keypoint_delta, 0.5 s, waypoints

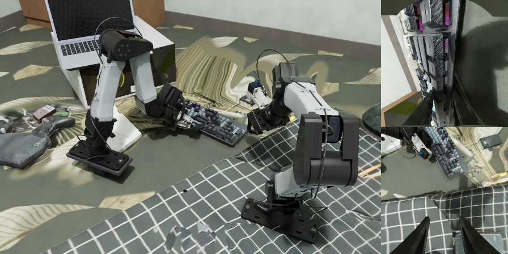R 203 615 774, -24 84 48, 89 0 45, 55. L -30 790 1047, 43 67 61, -40 75 -53, 34. Camera 822, 0 62 78, 100 0 0

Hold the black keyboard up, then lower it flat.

R500500500496500498504500502 L499490498518470521489521484
